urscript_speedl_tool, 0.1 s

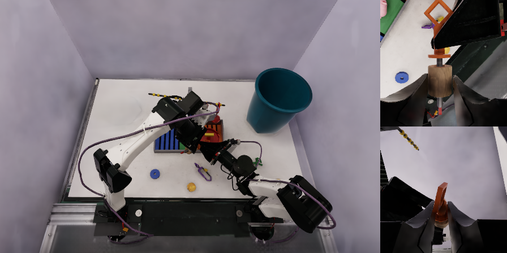R 67 782 358, -71 -6 70, -31 93 -22, 15. L 24 752 334, 43 90 -1, 64 -31 -70, 32. Camera 987, 2 87 49, 100 -2 0

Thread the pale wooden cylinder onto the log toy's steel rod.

speedl(in_tool([0.000, 0.000, 0.000, 0.00, 0.00, 0.00]), a=5) # right
rq_move(255) # right
speedl(in_tool([0.011, 0.000, 0.008, 0.00, 0.00, 0.00]), a=5) # left
rq_move(255) # left
